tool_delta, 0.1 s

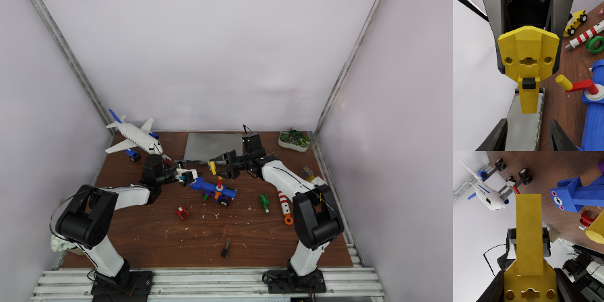R -43 692 483, -91 40 13, 21 71 -68, 50. L -106 724 499, 90 14 41, 20 71 -67, 47. Camera 896, 0 78 63, 100 -1 0

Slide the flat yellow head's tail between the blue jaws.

R500500500500500500486 L494499510503500500499
